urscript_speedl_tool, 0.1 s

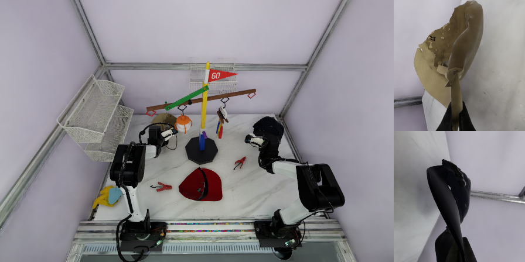R 408 738 569, 37 30 88, 9 -95 28, 4. L -204 811 644, 3 52 86, 45 76 -47, 6. Camera 885, 1 77 64, 100 -1 0

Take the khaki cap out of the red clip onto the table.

speedl(in_tool([0.000, 0.000, 0.000, 0.00, 0.00, 0.00]), a=5) # right
rq_move(255) # right
speedl(in_tool([-0.013, 0.025, 0.008, -0.07, -0.03, -0.01]), a=5) # left
rq_move(255) # left
